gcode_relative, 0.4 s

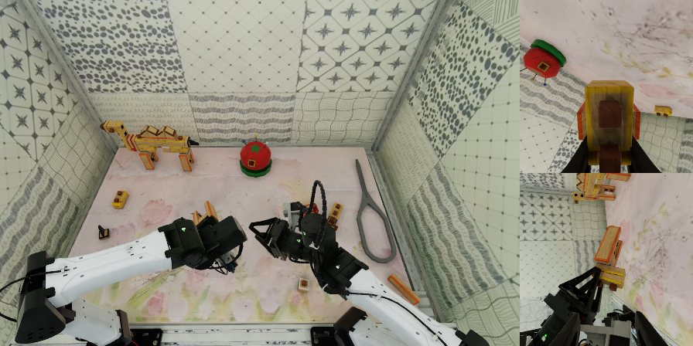R 223 -59 218, 45 84 -28, -7 -28 -96, 49. L 250 81 195, 72 14 -67, -51 77 -39, 31. Camera -107 -68 869, 63 0 -77, -1 -100 0

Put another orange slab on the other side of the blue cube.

T1 G91 G1 X0.0 Y0.5 Z-0.5 A0.0 B0.0 C0.0 S49.7
T2 G91 G1 X21.4 Y22.5 Z-7.0 A-6.9 B9.6 C9.7 S0.0
